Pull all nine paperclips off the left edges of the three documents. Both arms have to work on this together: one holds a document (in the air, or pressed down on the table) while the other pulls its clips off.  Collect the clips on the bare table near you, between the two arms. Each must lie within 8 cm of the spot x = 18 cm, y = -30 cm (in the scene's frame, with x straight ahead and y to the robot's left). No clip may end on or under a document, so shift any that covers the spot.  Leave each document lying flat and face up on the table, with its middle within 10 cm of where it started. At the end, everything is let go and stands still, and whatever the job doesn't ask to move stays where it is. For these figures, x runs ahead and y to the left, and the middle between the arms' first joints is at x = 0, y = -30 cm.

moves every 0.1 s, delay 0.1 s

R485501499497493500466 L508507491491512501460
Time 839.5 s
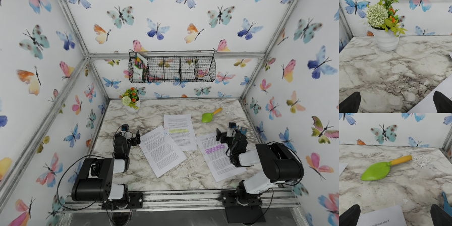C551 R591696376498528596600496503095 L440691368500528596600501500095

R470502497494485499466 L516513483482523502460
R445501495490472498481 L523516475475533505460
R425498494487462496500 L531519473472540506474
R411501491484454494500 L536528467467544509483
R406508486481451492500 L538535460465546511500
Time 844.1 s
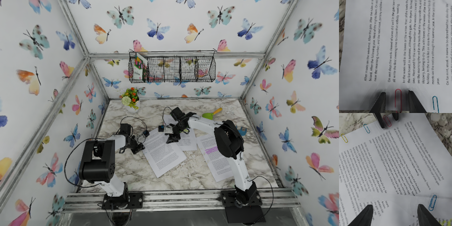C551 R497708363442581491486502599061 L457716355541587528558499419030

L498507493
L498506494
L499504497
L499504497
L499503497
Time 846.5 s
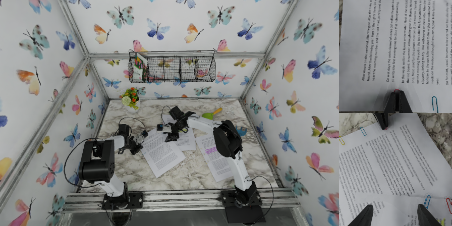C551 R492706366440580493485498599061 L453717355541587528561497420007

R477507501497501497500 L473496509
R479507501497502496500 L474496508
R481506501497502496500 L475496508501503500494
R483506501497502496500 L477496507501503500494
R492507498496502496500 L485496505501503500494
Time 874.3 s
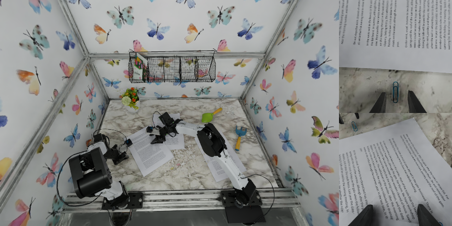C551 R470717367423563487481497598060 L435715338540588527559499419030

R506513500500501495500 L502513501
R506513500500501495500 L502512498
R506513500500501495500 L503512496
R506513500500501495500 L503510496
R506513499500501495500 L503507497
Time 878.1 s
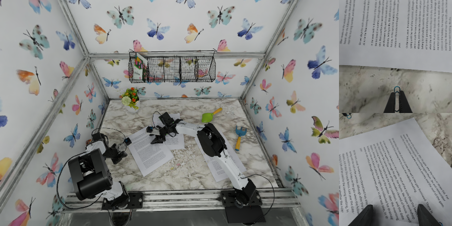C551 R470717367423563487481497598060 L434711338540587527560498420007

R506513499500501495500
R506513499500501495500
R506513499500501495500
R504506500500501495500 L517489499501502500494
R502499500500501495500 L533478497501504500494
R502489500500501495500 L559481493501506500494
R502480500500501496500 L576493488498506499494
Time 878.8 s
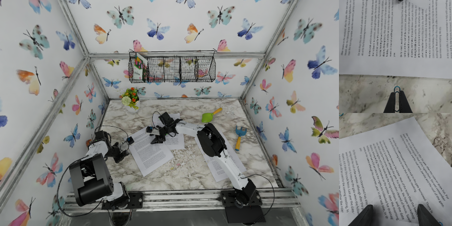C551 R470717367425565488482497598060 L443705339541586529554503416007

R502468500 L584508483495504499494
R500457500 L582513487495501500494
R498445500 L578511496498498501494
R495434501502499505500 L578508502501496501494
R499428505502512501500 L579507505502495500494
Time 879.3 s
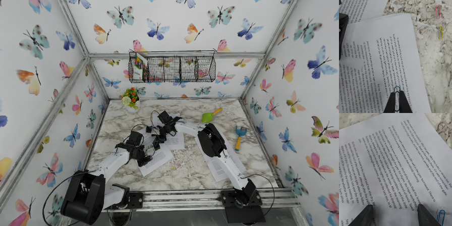C551 R474717366434574487485503599060 L481707329546588514536497407007

R503422509504526496500 L582504508503495500494
R516420513502539491460 L575501516505494499494
R525419517500548490460 L567501518506494498494
R533427521496553491465 L545508517506493498494
R541438522492557491485 L528515515505493498494
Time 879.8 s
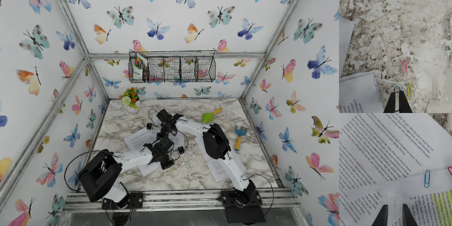C551 R485710369457590509527504596012 L509710327545589511531496405007

R543446521488558493494 L515519514505494498494
R542446521487559496500 L511521513505495498494
R543452520484561500500 L508516510504497499494
R545465516480561502500 L504512507504498499494
R539480508480553505500 L503507507504498499514
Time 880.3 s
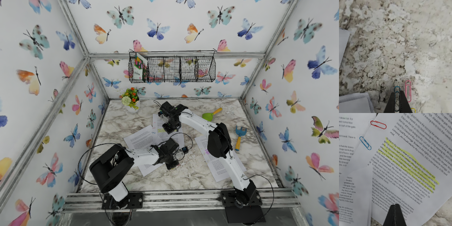C551 R505702376484598513584506555003 L513715329545588514535497406007

R530486505484544507500 L502506506504498500514
R513488502491529510500 L501506505503498500512
R499490502498517512500 L500507505503498501500
R487491503502509513500 L499506504
R479485509507505516500 L499505502
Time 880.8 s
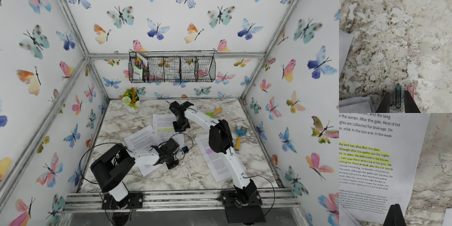C551 R521714374498600497598503519003 L513716331545587517536499407020

R475478517510504518500 L500502501
R475478518511503518500
R473468519511502518500
R472465519511502518500
R472465519510502517500
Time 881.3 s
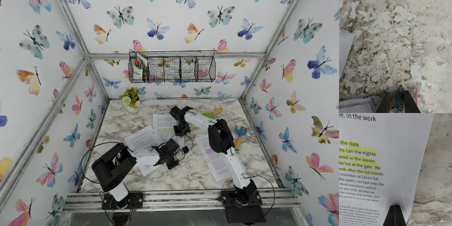C551 R522719373497600498598503518003 L513716331545587518537500407020

R473465519510502517500
R473465519510502517500
R473465519510502517500
R474466517509502516500
R481468512507501512500
R488473508505501508500
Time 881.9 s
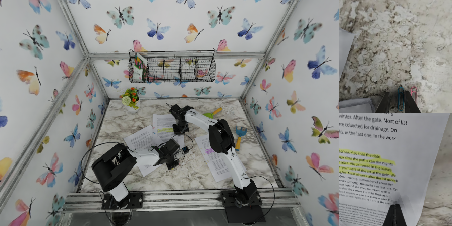C551 R516715376486599503598513517003 L513716331545587518537500407020

R494482505503500504500
R498493502
hold
R503503498
R502503498
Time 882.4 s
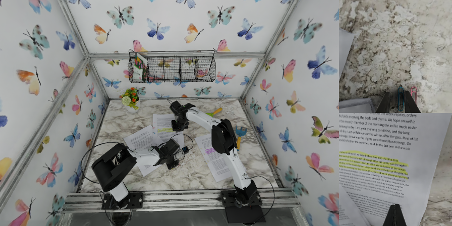C551 R514710378481598507597517517003 L513716331545587518537500407020

R502503498
R502503498
R502503499
R502503500
R501503500
R501503500
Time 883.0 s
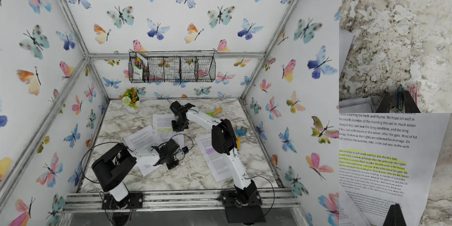C551 R514710378482598506597517517003 L513716331545588518537500407020

R500503500
R501503500
R501503500 L495481507500501499510
R501504500 L489462514500501499510
R501503499 L471462535500506499505
R501503499 L455466554502510497500
R501503500 L442483563501516498500
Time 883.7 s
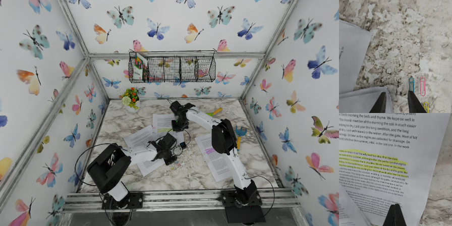C551 R514709378482598506597517517003 L505708342545587518539499408030

R501503499 L441496559500521500500
R500503499 L451500559499526500500
R500503499 L457497561500527498500
R501503500 L464493563501526497500
R501503500 L467492560500525497500
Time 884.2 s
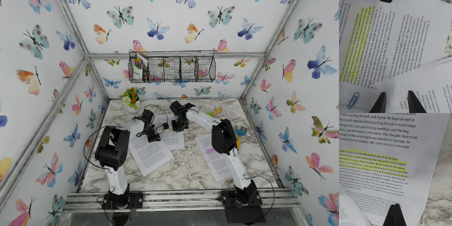C551 R514709378482598506597517517003 L481708373546588511524499403030

R501503500 L476494542499521497500
R500503500 L483495525497518497500
R500503499 L492497501495513498500
R500502500 L498496492495509497500
L501497488496506497500
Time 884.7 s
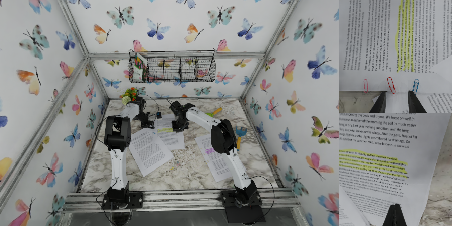C551 R514710378482598506597517517003 L473708389547588504507501400030

L501496492497504497500
L501496495498502497500
L502496497499502497500
L501497499
L500497500
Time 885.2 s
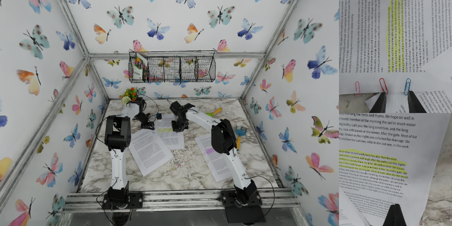C551 R514710378482598506597516517002 L474707387548588500504498400030

hold
hold
hold
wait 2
R501512502 L501505496500506500500
R503524503500501501500 L502509493500512500500
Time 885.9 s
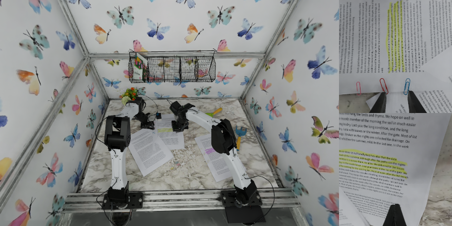C551 R514710378482598506597517517002 L474707387549587500502499400030

R503530502 L502512489499517500500
R504530501 L503512487499520501500
R502523502 L503512487500516500500
R500517501502500502500 L503512487500510500500
R500513501502500502500 L502513489500505500500
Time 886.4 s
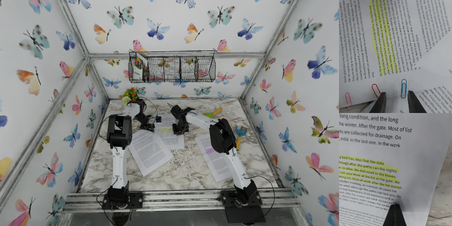C551 R516719377483598505597516516002 L474711384549587491485499401030

R500513501 L502516491499503500500
R500513502 L503514495
R500513501 L503512498
R500513501 L502514496
R500513502 L501515495
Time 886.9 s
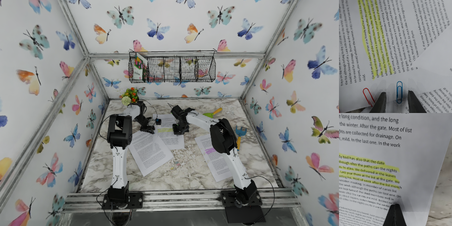C551 R516719377483598505597516516002 L474715383549587490483498401030

R500513501 L501512495
R500513501 L502509496
R500513501 L502506496
R500513501 L502506496
R500513501 L502506496
R500513501 L502506496
R500513501 L501506496
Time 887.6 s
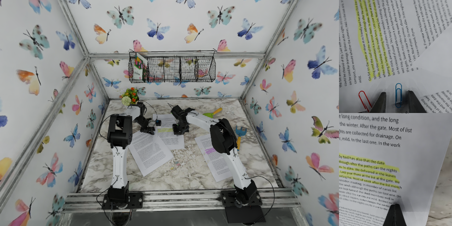C551 R516719377482598505597516516002 L474717383549586490483498401030

R500513501 L501506496
R500512502 L501505496
R500513501 L501505496
R500513501 L501505496
R500513501 L501506496
R500513501 L501506496
R500513501 L501505496
R500513501 L501505496
R503515498 L501505495
R506517494 L501506494
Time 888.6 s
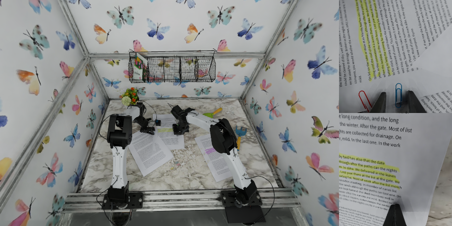C551 R516719377482598506597517516002 L474717383550586491484499401030

R506517494 L501506494500501503470
R506517495 L501506495499501503470
R506517495 L501506499501501503488
R506517494 L501506500501501503500
R506517494497500498500 L501506500501501503500
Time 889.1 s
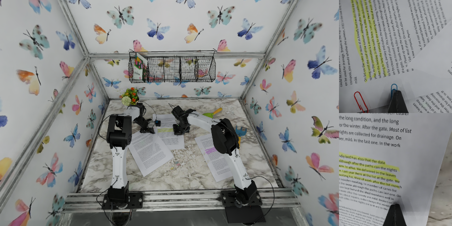C551 R516719377480598508597518517002 L474717381551586489484497401000

R506517494 L500506500501501503500
R506517494 L499499502501501503500
R506517494498500498500 L497492504501501503500
R506517495498500498500 L492492505501501503500
R506517494497500498500 L487492506501501503500
R506517494497500498500 L479492507
R506517494497500498500 L475493507
R506517494497500498500 L470488507
R506517494497500498500 L470484505
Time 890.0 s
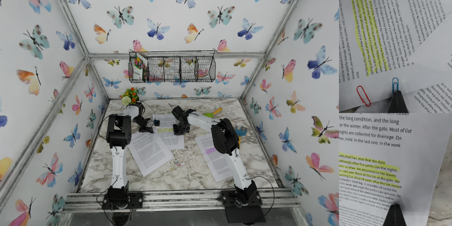C551 R516719377480598508597518517002 L470716383550586490482499402000

R506517494497500498500 L477480502
R506517494497500498500 L483478500
R506517494497500498500 L489483498
R506517494497500498500 L491488496
R506517494497500498500 L492491497
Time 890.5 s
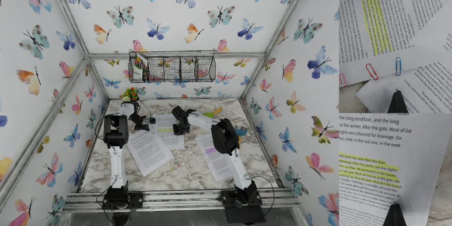C551 R516719377480598508597518517002 L465712384550586490481499402000

R506517495497501498500 L492491498
R506517494497501498500 L492491499
R506517494497500498500 L493491499
R506517495497500498500 L494492500
R506517495497501498500 L496495499
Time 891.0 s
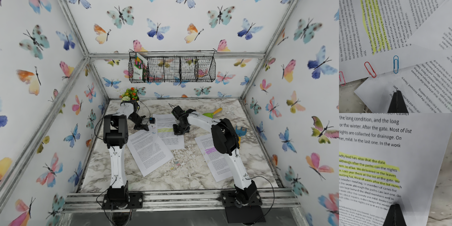C551 R516719377480598508597518517002 L464711383549587489482498402000

R506517494497501498500 L498496500
R506517494497501498500 L499497500
R506517494497500498500 L500497501
R506517494497500498500 L500497501
R506517494497501498500 L500497502
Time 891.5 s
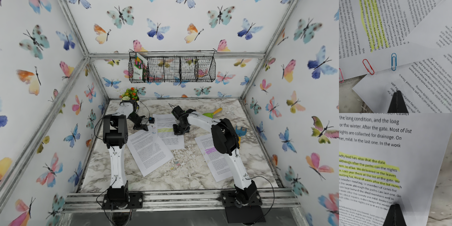C551 R516719377480598508597518517002 L463711383548587488482497402000

R506517494497501498500 L500497501
R506517494497501498500 L500497501
R506517494497501498500 L500497501
R506517494497501498500 L501497501
R506517494497501498500 L501497501
R506517494497501498500 L501498501
R506517494497501498500 L515495499501500500530
R506517494497501498500 L530493498502500500530
R506517494497501498500 L535496497501500500520
R506517494497500498500 L537502496
R506517494497501498500 L525511497
R506517494497501498500 L515518498499497499500
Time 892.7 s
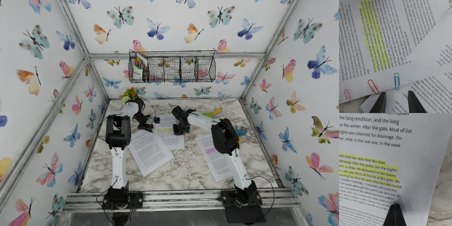C551 R516719377480598508597518517002 L474709382547587489478499402030

R506517495497501498500 L507520500499496499500
R506517494497501498500 L506520501500497499500
R506517495497501498500 L506518502
R506517494497501498500 L505518501
R506517494497501498500 L504518499
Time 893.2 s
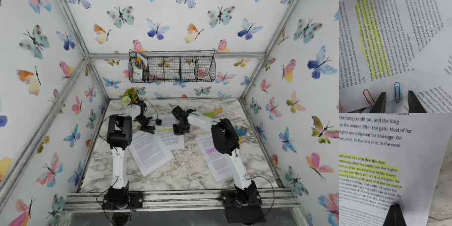C551 R516719377480598508597518517002 L475713382547588491480500402030

R506517494497501498500 L503520497497498499500
R506517494497501498500 L503519496497498499500
R506517494497501498500 L503517497497499499500
R506517494497501498500 L504515496496499499500
R506517494497501498500 L504514496496499499500
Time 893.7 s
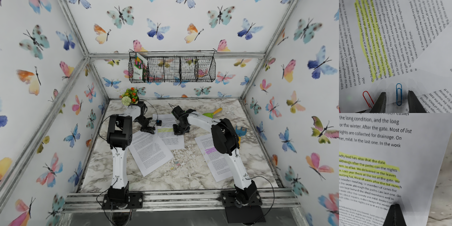C551 R516719377480598508597518517002 L475715382547588492481501402030

R506517495497501498500 L504514496496499499500
R506517495497501498500 L504514496496499499500
R506517494497501498500 L503514496496499499500
R506517494497501498500 L502512496496499499500
R506517494497501498500 L502508496
R506517494497501498500 L502505497
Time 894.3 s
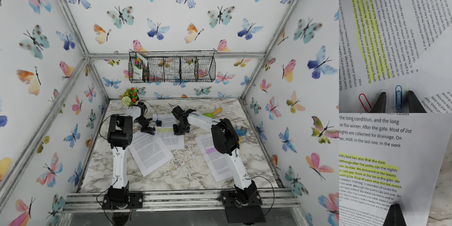C551 R516719377480598508597518517002 L475717382548587491482500402030

R506517494497501498500 L502505497
R506517494497500498500 L501505497
R506517494497501498500 L501505498
R506517494497501498500 L500505498
R506517494497501498500 L500504498
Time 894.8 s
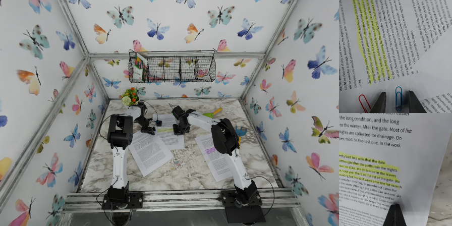C551 R516719377480598508597518517002 L475717382549587491483499402030

R506517494497501498500 L500504498
R506517494497501498500 L500504498
R506517494497501498500 L500504498
R506517494497501498500 L500504498
R506517495497501498500 L500504498
R506517494497501498500 L500504498
R506517494497501498500 L500504498500501501470
R506517494497501498500 L500504498500501501470
R506517494497501498500 L500504501501501502488
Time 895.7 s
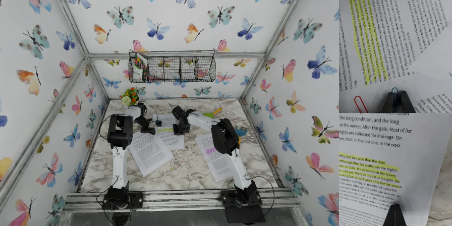C551 R516719377480598508597518517002 L475717381550586488483497402000

R506517494497500498500 L500505503502501503500
R506517494497500498500 L500505503502501503500
R506517494497501498500 L500505502502501503500
R506517494497501498500 L500505503502501503500
R506517494497501498500 L499505503502501503500
R506517494497500498500 L500505503502501503500
R506517494497501498500 L500505503502501503500
R506517494497500498500 L499505503502501503500
R506517494497501498500 L499505503502501503500
R506517494497501498500 L500505503502501503500
R506517494497501498500 L500505503502501503500
R506517494497501498500 L499505502502501503500
R506517494497501498500 L499505503502501503500
R506517494497501498500 L499505502502501503500
R506517494497501498500 L499505502502501503500
R506517494497501498500 L499505502502501503500
R506517494497501498500 L500495502502501503530
R506517494497501498500 L500485503502500503530
R506517494497501498500 L499477518504494503520
R506517494497501498500 L499470540509488503500
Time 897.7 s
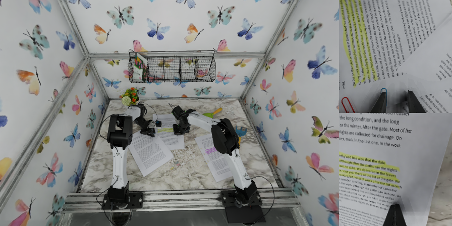C551 R516719377480598508597518517002 L475716378550585484484491402029

R506517494497501498500 L493471558509481503500
R506517494497500498500 L486475565506475503500
R506517494497500498500 L484482559503476503500
R506517494497501498500 L480485550501476503500
R506517494497501498500 L483485531501483503500
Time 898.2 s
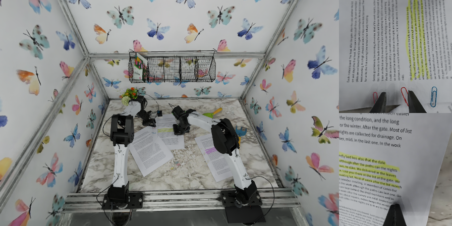C551 R516719377480598508597518517002 L474713399551586501508497400029

R506517494497501498500 L487483517501490503500
R506517494497501498500 L491482509502494503500
R506517494497501498500 L492482509504497503500
R506517494497501498500 L492483508504498503500
R506517494497501498500 L492482508505498503500
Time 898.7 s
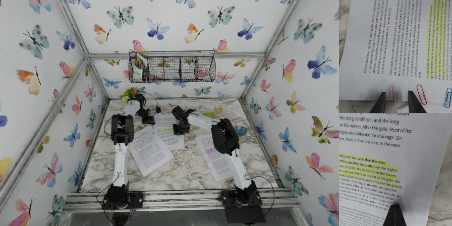C551 R516719377480598508597518517002 L473713402551586503515494401029

R506517494497501498500 L493483508505498502500
R506517494497501498500 L494486506504499502500
R506517494497501498500 L496486505504499501500
R506517494497501498500 L498486504504500500500
R506517494497501498500 L500488502
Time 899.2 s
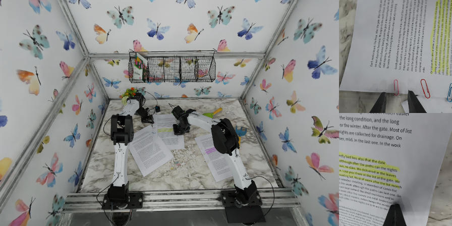C551 R516719377480598508597518517002 L471711403548587505517496402029

R506517494497501498500 L501490502
R506517494497501498500 L501493501
R506517494497501498500
R506517494497501498500
R506517494497501498500 L501502499
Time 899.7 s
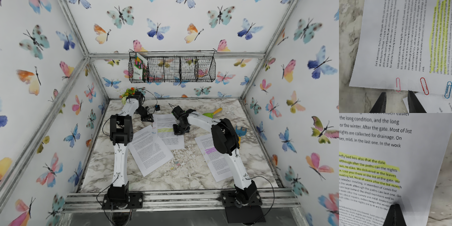C551 R516719377480598508597518517002 L471708404548587507517498402029

R506517494497501498500
R506517494497501498500
R506517494497501498500 L501502499
R506517494497501498500 L501502498
R506517494497501498500 L501501498
R506517494497501498500 L501501499
R506517494497501498500 L501500500
R506517494497501498500
R506517494497501498500
R506517494497501498500 L507506502500496500500
R506517494497501498500 L514512503500492500500
R506517494497501498500 L513517503500493500500
